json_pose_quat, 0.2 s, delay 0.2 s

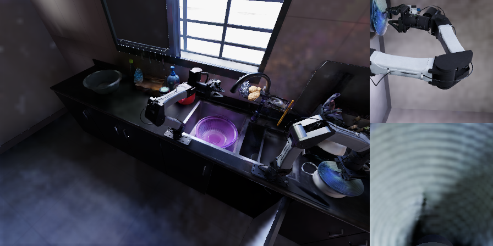R 100 -604 334, 11 -28 -95, -94 -33 -1, 60. L 162 96 554, 0 -100 -3, 1 -3 100, 34. Camera -573 -56 1068, 61 33 -73, 47 -88 -1
{"right": {"position": [0.100, -0.604, 0.334], "rotation": [0.085, 0.805, -0.574, 0.128], "gripper": 0.060}, "left": {"position": [0.162, 0.096, 0.554], "rotation": [0.697, 0.717, 0.005, -0.004], "gripper": 0.034}}

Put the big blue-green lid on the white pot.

{"right": {"position": [0.095, -0.588, 0.401], "rotation": [0.090, 0.806, -0.569, 0.137]}}
